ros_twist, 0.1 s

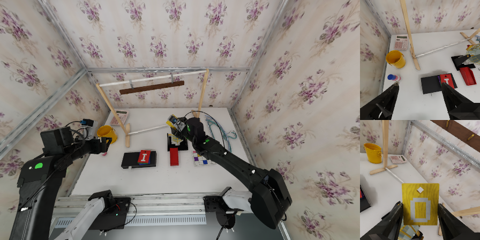R 359 -46 264, 76 57 -32, 65 -62 43, 63. L 245 314 292, 76 -7 -64, -9 -100 0, 82. Camera -56 -60 791, 64 -2 -77, -2 -100 1

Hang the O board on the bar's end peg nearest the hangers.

right_twist: {linear: {x: 0.072, y: -0.024, z: 0.063}, angular: {x: 0.57, y: -0.06, z: -0.35}}
right_gripper: {position: 0.053}
left_twist: {linear: {x: 0.000, y: 0.000, z: 0.000}, angular: {x: 0.00, y: 0.00, z: 0.00}}
left_gripper: {position: 0.082}
